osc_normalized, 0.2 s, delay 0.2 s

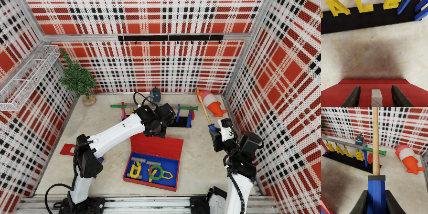R 263 -316 250, 88 32 -34, 34 -94 1, 24. L 298 -48 187, 35 -8 -93, -20 -98 1, 48. Camera -124 -61 882, 65 -1 -76, -1 -100 0

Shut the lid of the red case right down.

[0.000, 0.000, 0.000, 0.000, 0.000, 0.000, 1.00, 0.002, 0.004, 0.001, 0.000, 0.000, 0.000, -0.10]
